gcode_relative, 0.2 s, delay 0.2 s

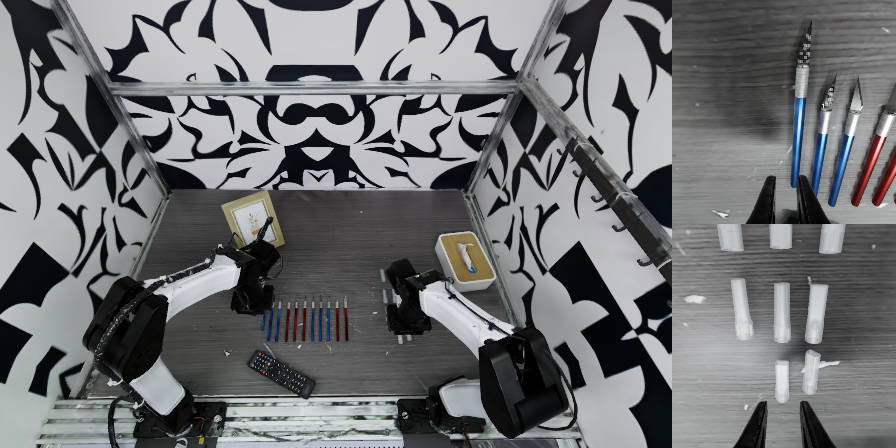R 191 -235 47, 1 0 -100, 0 -100 0, 22. L 249 153 42, -1 0 -100, -1 -100 0, 18. Camera -121 -45 885, 63 -2 -78, -2 -100 1

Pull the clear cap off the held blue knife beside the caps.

T1 G91 G1 X17.5 Y-3.7 Z12.0 A0.1 B0.3 C0.0 S22.8
T2 G91 G1 X-3.3 Y15.4 Z9.5 A-0.1 B0.2 C0.3 S17.8
